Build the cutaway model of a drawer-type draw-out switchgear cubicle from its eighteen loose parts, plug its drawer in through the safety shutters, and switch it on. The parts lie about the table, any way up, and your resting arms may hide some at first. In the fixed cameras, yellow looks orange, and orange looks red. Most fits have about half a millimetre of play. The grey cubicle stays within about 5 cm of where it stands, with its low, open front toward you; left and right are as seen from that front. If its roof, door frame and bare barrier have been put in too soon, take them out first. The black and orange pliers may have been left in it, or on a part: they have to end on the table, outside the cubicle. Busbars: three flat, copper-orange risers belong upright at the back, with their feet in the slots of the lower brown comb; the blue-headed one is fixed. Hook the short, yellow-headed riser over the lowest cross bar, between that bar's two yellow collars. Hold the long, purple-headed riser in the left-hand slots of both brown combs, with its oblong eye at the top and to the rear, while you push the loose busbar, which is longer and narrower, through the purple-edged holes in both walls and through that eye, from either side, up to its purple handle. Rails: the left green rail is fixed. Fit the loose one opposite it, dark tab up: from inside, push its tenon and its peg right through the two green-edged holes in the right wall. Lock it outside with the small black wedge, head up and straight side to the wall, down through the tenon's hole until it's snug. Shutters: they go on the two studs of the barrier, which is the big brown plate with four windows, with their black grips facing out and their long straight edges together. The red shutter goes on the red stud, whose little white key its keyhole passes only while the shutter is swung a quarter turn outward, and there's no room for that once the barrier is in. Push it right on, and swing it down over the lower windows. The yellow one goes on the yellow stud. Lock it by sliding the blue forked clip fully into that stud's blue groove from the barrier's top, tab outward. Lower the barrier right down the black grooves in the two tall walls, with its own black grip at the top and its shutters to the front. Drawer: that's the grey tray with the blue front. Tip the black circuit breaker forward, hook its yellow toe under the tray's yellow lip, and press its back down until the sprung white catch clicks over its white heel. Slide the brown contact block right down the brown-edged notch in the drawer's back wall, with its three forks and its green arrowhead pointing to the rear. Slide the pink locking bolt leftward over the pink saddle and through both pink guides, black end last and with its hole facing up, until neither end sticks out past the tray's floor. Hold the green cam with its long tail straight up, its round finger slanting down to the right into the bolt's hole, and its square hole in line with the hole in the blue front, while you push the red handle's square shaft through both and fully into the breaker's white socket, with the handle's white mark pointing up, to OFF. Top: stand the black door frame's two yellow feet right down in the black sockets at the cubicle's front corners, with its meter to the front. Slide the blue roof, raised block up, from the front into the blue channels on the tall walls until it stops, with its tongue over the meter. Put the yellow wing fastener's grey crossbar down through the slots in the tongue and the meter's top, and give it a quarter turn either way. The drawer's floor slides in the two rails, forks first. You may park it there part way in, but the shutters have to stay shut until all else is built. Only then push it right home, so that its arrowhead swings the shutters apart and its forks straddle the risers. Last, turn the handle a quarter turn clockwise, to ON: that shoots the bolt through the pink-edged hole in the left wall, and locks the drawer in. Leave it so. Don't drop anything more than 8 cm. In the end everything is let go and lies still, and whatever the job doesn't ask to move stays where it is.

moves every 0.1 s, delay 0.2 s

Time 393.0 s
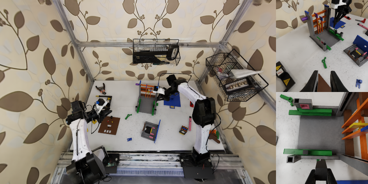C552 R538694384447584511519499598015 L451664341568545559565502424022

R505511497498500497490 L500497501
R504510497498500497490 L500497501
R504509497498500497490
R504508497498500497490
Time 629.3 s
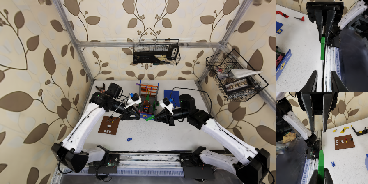C552 R521650319404528492503536593008 L499644322584553488507467406023

R494489500504497504493
R495489501503497504493
R495490501503497503493
R496492501502498503493
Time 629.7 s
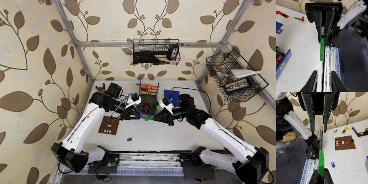C552 R521649319404527491501535594008 L499644321584553487507467406023

R497495500
R499498500
hold
hold
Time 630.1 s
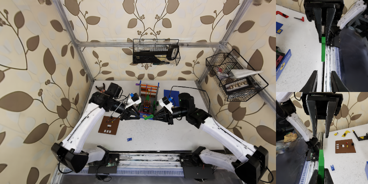C552 R520647320404525490498532595008 L499644321584553487506467406023

R500502500
R500502500
R500502501
R500502500
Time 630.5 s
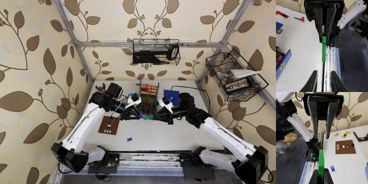C552 R519646319404524490498532595008 L499644321584553487506467406024

R500502500
R500502500
R500502500
R500502500
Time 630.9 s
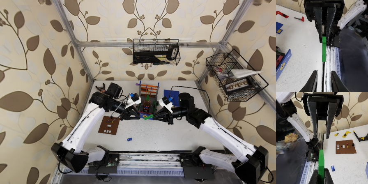C552 R519646319404524490498533595008 L499644321584553487506467406024

R500502501
R500502500
R500502501
R500502501
R500502501
R500502501
R500502501 L505502500
R500502501 L510504500501499500500
L514506500
L514509500
L511509501501497501500
L509508502501496501500
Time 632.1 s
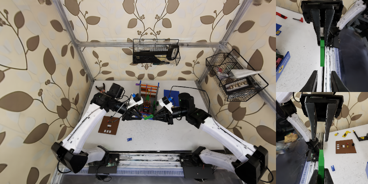C552 R519647320404525490498533594008 L503645321584552486505468406024

L508507502501497500500
L507506502501497500500
L507506502
L506506502
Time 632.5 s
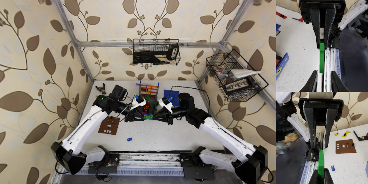C552 R519647320404525490498533594008 L505647320584553487506467406024

L505506501
L504505501
L502504501
L501503501
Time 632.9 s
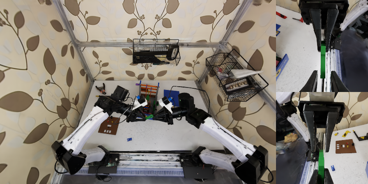C552 R519647320404525490498533594008 L507648320584553488507467406024

L500503501501499500476
L500503500501499500476
L500504500501499500492
L500503500501499500494
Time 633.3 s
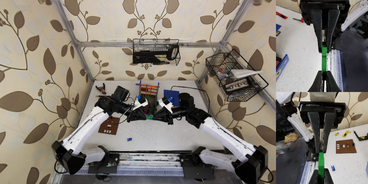C552 R519647319404525489498533594008 L507648321584553488507468406007

L500502500501499501494
R501498501 L500501500501500501494
R501498501
R500498501
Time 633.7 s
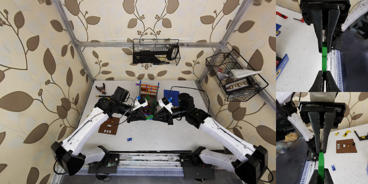C552 R519647319404525489498533594008 L507648320584553489508468406007

hold
R500498501
R501498501
R500498501
hold
hold
R500498500
R500498500
R500498500
R500498500
R500498500
R500498500
hold
R500498500
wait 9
R501504499498500499514
R501510499496500498514
R501510499497500498512
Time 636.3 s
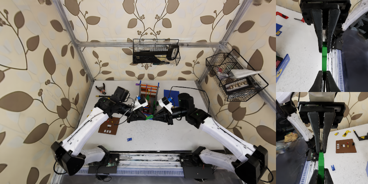C552 R519647319404525489498533594009 L507648321584553490508470405007

R501509497 L500497501
R505504499501499500500 L500496501
R509499500503500500500 L500496501
R514498500503499500500 L500496500
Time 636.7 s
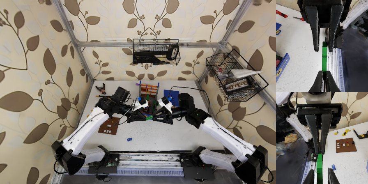C552 R519647320404525490500536593020 L507649320583555489507470405007

R516498498502498500500 L501496500
R515502495502496500500 L501496499
R513506492501494499500 L501496499
R511506491500494499500 L501497499
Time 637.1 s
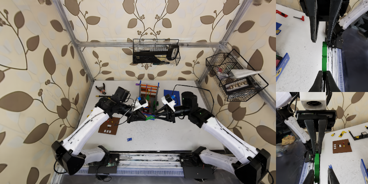C552 R524644323403525495504534594020 L507649320583555489508469405007

R511505491500493499500 L501497500
R511506491500493500500 L501497500
R511506491500493500500 L500498500
R509507491500494500500
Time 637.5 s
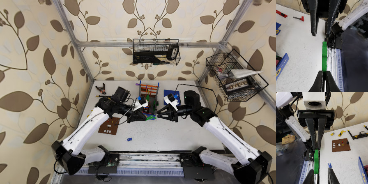C552 R527644323403525495504533594020 L508649320584554489508468406007

R506507490499494500500
R503507491499494500500
R502507491499494500500
R502506492500495501500
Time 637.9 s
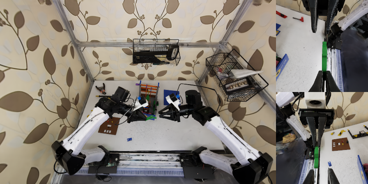C552 R529644323404526494503533594020 L508649320584553488507468405007

R502506493500495501500
R501507494499496500500
R501507495499497500500
R500507498
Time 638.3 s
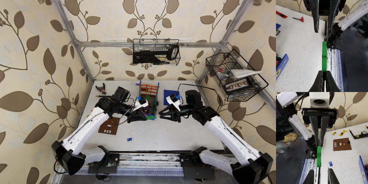C552 R529644321404525491500532595020 L508649320584553488507468405007

R500506499
R500506501
R500504501
R500502501
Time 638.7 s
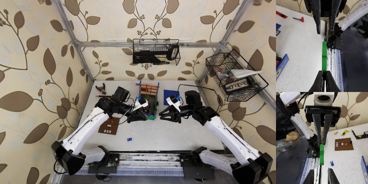C552 R529645320404525489498532595020 L508649320584553489507468405007

hold
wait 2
R510508505500504499500 L496499501496497501494
R521516510501508497500 L491498502492495502494
R531523510502511497500 L487497501488493503494
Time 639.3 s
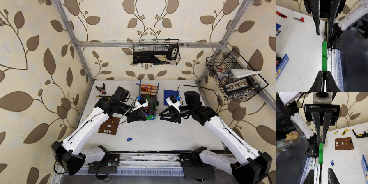C552 R530646321404525490499533594020 L507649321584553489508468405007

R534523505504512497500 L486496499485492503494
R535523501505511497500 L485497496482492504494
R523514498505506498500 L490500495484494503494
R522516497504507497507 L490499494483494503494
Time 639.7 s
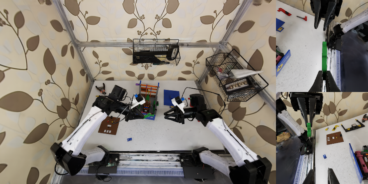C552 R541654326404529506516533593020 L503647322584554491516461409007

R525520495504508497507 L489499494482493503494
R532525495504511497500 L486497496481492504494
R523516495503508498500 L490499496484494503494
R514517504503507497500 L491500495482494503494
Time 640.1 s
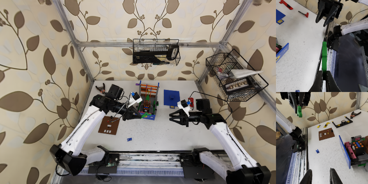C552 R550661327407532518528530591027 L499646322584554492523451416007

R509520515503508496500 L491501494480493503494
R510524524503511495500 L489499495479492503494
R516523534504516494505 L490498497477491503494
R519519541505520494505 L492499499475490503494
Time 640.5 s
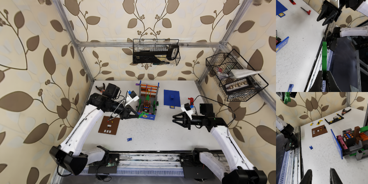C552 R554669328410534526536529589027 L495645322583554491530442424007

R518514539505519495500 L495501499477491503494
R525512535505519494500 L498503502476491503494
R533511532505520494500 L501504505476490503494
R533510527504519494500 L502504507478491503494
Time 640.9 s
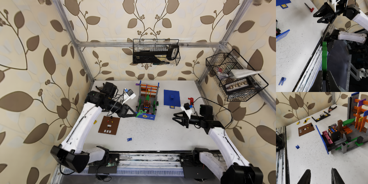C552 R559676337417538541551525582031 L493644323583554490537431438007

R534513521503518493500 L503506510477490503494
R537514518502518493500 L504506513477489503494
R536513516502517493500 L505506513478490503494
R537515513502517492500 L506507514478490503494
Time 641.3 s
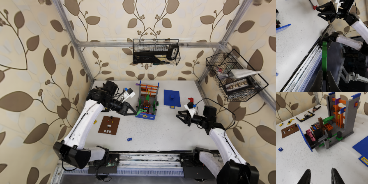C552 R570680344428541556568521571031 L493645326583554488544423454007

R538516511502517491500 L507507516478489503494
R537514510502516491500 L507506515480490503494
R538514508502516491506 L508507517479489503494
R541513507502517490506 L509508518478489503494
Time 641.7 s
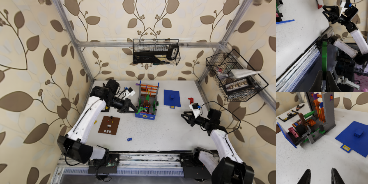C552 R582686346442546567580519556031 L495647330583555487550418474007

R535512505501515491500 L508508515481491503494
R536512503501515491500 L508509515480490503494
R538512501501516490500 L508510515480490503494
R538512500500515490500 L508509514481490503494
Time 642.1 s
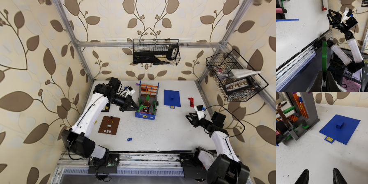C552 R592691347456550575589515543037 L496649334583554486554416492007

R539512497500516490500 L509511516480490503494
R541512495500516489500 L509511517479490503494
R538512494499516490500 L509511515481491503494
R538512492499516490500 L509513514480490503494
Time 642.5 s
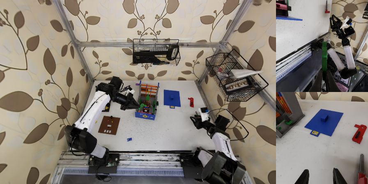C552 R604696345472554580596511526037 L498652339583554486556418511007

R540512490498516489500 L509514514479490503494
R537511489498515490500 L509514512480491503494
R537513491498516490500 L510518514477490503494
R538517492497516490500 L510520515475488504494
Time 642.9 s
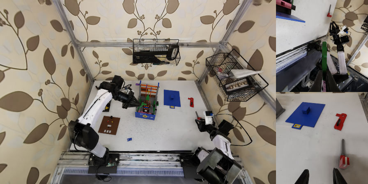C552 R614702341489558581599506509037 L499655343583554486555422529007

R530519504498512492500 L511523515473487504494
R521516517499508493500 L512527515472486504494
R514505518502504493500 L512530514471486504494
R512496514503504493500 L511533512470485505494
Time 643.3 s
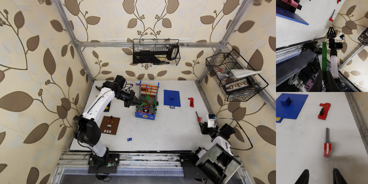C552 R621710339500563578600503497037 L501659348584553486552431550007

R513489510505504493500 L510535512469485505494
R509491507504503495500 L510535511469485505494
R506493506503502497500 L510535510469485505494
R504495504502502497500 L510536509469486505494
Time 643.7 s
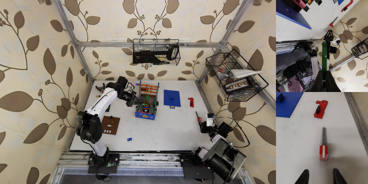C552 R623710342504561579600499496037 L503666351585551485545446571007

R503496503 L510536508468486505494
R502497502 L510537507468486505494
R501498501 L509537505468486505494
L509537504469486505494
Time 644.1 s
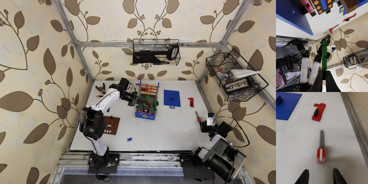C552 R624709343506560579600497494037 L506673355585550485535467588007

L508534502472488505494
L507532501475489504494
L505531498480492504494
L504531496484495503494
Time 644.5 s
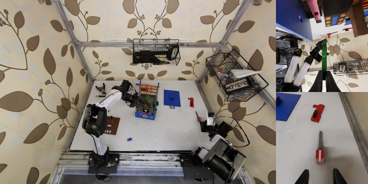C552 R624709343507560580600496494037 L508680357586549485524487596007

L503530495488497503494
L503528495490498503494
L503526494491499502494
L502525494491500502494
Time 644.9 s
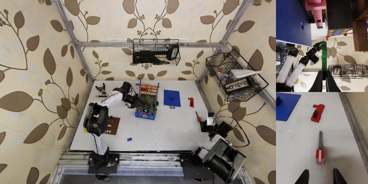C552 R624709343507560580600496494037 L508684358586549486520493598007

L502526493491500503494
L502526492491500503494
L501525491492500503494
L501522492492500503494
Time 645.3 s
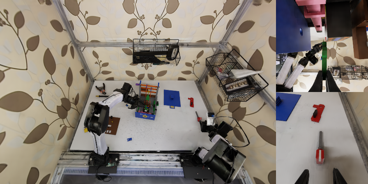C552 R624709343507560580600496494037 L508687358586548486520494598007

L501520492492500503494
L501518492492500503494
L501518491492500503494
L501518491491500503494
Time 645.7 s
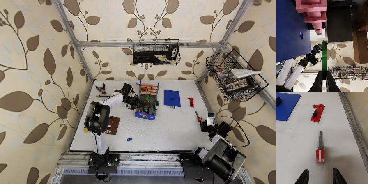C552 R624709343507560580600496494037 L508688358586548486520493598007

L501518491491500503494
L501515492492500503494
L500510494494500502494
L499504496497500501494
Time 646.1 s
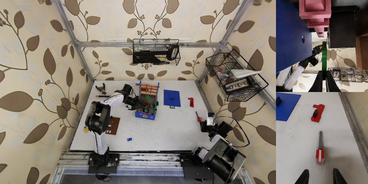C552 R624709343507560580600496494037 L509691357586549483520498598007

L499501498
hold
hold
hold
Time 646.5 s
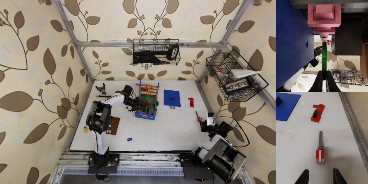C552 R624709343507560580600496494037 L509692356585549482520500598007

hold
hold
R500504507
R499509513
R501512518
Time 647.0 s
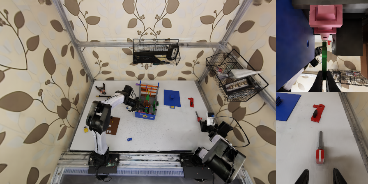C552 R624709343507560580600496494037 L509692356585549482520501598007

R505510518
R508505517502504498500
R510501516503504497500
R510500514503504498500
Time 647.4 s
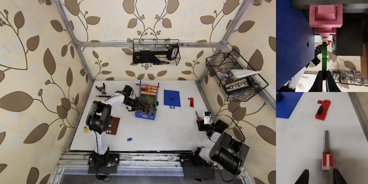C552 R621714348503562578600499497037 L509692356585549482520501598007

R510500513502503498500
R509498511502503498500
R509497511502503498500
R510496513503503498500
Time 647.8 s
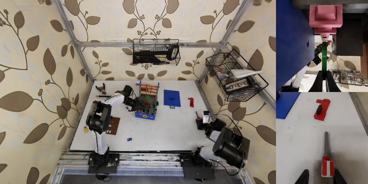C552 R621717350504563578600499496037 L509692356585549482520501598007

R510497513503503498500
R510496512503502498500
R510494511503502497500
R510492510503502497500
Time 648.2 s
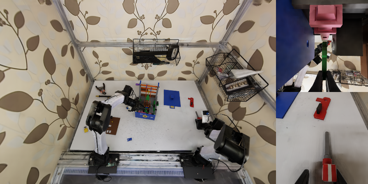C552 R621718351504563578600499496037 L509692356585549482520501598007

R509493509503502498463
R509494508502502498463
R508495507502502498484
R507495506502502499485
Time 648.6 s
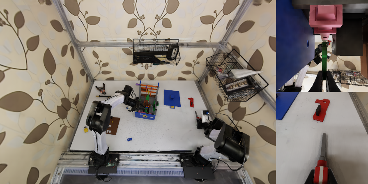C552 R622717352505562579600498496016 L509692356585549482520501598007

R505496504501501499485
R503498502501501500485
hold
hold
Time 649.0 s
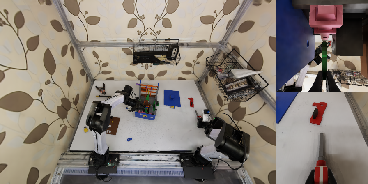C552 R624716354507560579600496494015 L509692356585549482520501598007

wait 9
R499501499
hold
hold
R499501499
hold
hold
hold
hold
R499495500
R499489500
R498477501499500501490
R497466503
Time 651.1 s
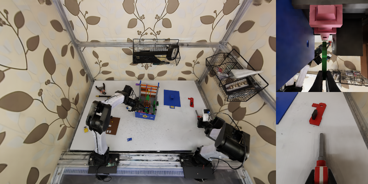C552 R624716353507561579600497494015 L509692356585549482520501598007

R486473514494501506490
R474487521489501511490
R476502514487502511490
R477504511488503509490
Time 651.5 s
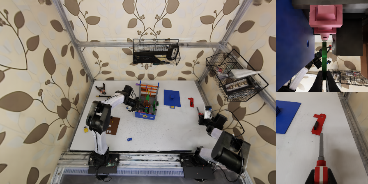C552 R620706358504560580600499496016 L509692356585549482520501598007

R477499513491502506490
R472492521493500504490
R472485525496500502490
R472483524497500501490
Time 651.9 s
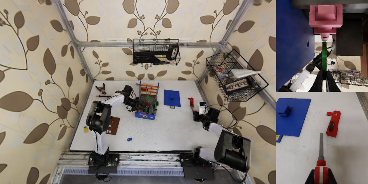C552 R610706363497568573600506498016 L509692356585549482520501598007

R470483522498500500490
R481487515
R480487514498501500490
R476485514498501500490
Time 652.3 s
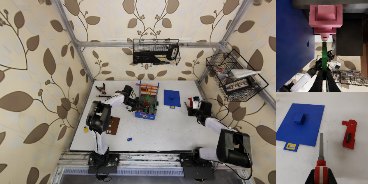C552 R599702370493569572600507503016 L509692356585549482520501598007

R467481518499499500490
R476483514
R477484511500501500490
R475484510499501499490
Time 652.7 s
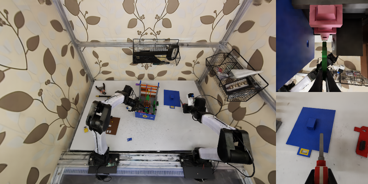C552 R590698374490569572599508506016 L509692356585549482520501598007

R464481512500499500490
R475482510
R476483508
R474483506500502499490
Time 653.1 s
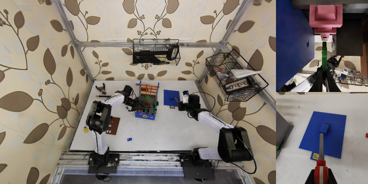C552 R579694376487569571599509509016 L509692356585549482520501598007

R463479507501500500490
R474481506
R476482504502501500490
R474482502501501500490
